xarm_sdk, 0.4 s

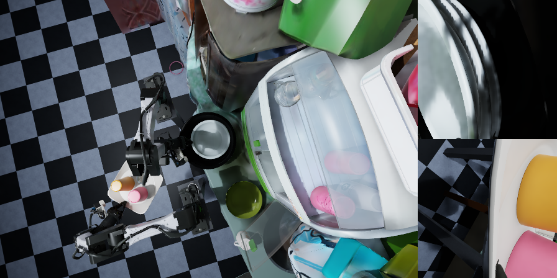R -359 -155 125, 54 50 -67, 49 46 74, 8. L 57 43 80, 70 -13 -71, -70 6 -71, 20. Camera 130 -69 1233, 3 9 -100, 95 -32 0
right.set_servo_cartesian([-358.7, -154.8, 124.8, 132.4, 0.0, 133.1])
right.set_gripper_position(73)
left.set_servo_cartesian([57.4, 43.1, 80.0, -134.9, -2.7, -97.8])
left.set_gripper_position(184)

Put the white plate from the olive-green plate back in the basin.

right.set_servo_cartesian([-344.9, -147.6, 125.7, 132.1, 0.0, 131.1])
right.set_gripper_position(0)
left.set_servo_cartesian([49.0, 32.0, 156.5, -149.1, -6.9, -97.1])
left.set_gripper_position(186)
